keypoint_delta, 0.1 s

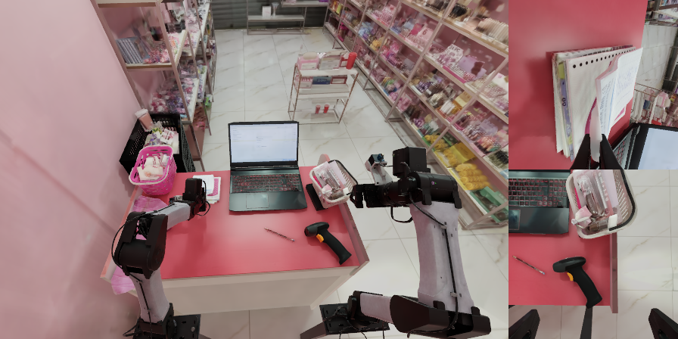R 348 575 377, -5 87 48, 100 2 7, 95. L -250 840 562, -6 71 70, -4 -70 71, 9. Camera 901, -1 76 65, 100 1 0

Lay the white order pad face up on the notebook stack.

R500500500 L502507493502494502501483516
